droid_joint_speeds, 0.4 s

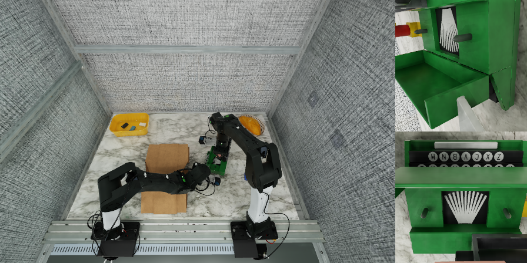R joints 21 110 93 -73 0 -53, 339 -174 122, 0 0 -100, 96 -28 0, 42. L joints -64 110 60 7 -32 63, 282 -83 75, 74 -33 -59, -54 24 -81, 0. Camera -125 -52 873, 63 -1 -78, 0 -100 0

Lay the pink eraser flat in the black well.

[0.01, 0.07, -0.23, 0.30, 0.00, 0.01, 0.61, 0.00, 0.00, 0.00, 0.00, 0.00, 0.00, 1.00]
